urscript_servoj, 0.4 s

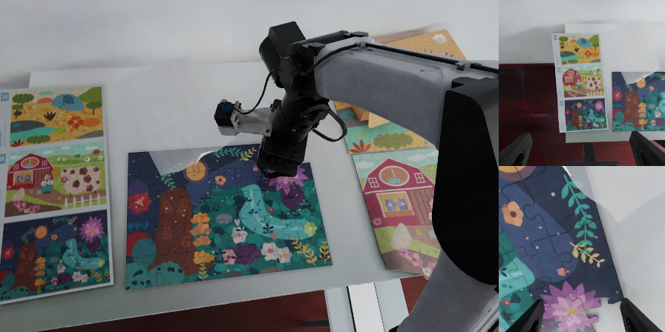R joints 15 114 76 -51 -7 -54, 348 -115 31, 0 12 -99, 94 -35 -4, 75. L joints 13 76 97 -84 7 11, 275 272 316, 47 -2 -88, 0 -100 2, 95. Camera 78 12 582, 41 -13 -90, -13 -99 8
servoj([0.2614, 1.9859, 1.3347, -0.8873, -0.1147, -0.9502]) # right
rq_move(52) # right
servoj([0.2215, 1.3336, 1.6972, -1.4577, 0.1239, 0.1879]) # left
rq_move(0) # left

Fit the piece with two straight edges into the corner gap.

servoj([0.2228, 1.8320, 1.1714, -0.6588, -0.1775, -0.5898]) # right
rq_move(48) # right
